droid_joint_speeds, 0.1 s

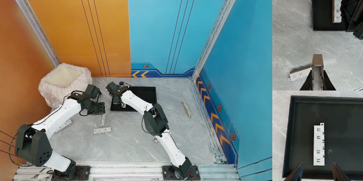R joints 44 138 126 -54 21 39, 448 42 88, 53 0 -85, 0 -100 1, 53. L joints -21 89 71 -52 9 -22, 316 154 136, 27 -27 -93, -5 -96 26, 17. Camera -122 -57 871, 64 0 -77, 0 -100 0

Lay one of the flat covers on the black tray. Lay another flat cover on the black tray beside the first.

[-0.10, -0.83, -1.06, 0.44, -0.40, 0.09, 0.42, -0.10, 0.23, 0.23, 0.04, 0.17, -0.15, 0.96]
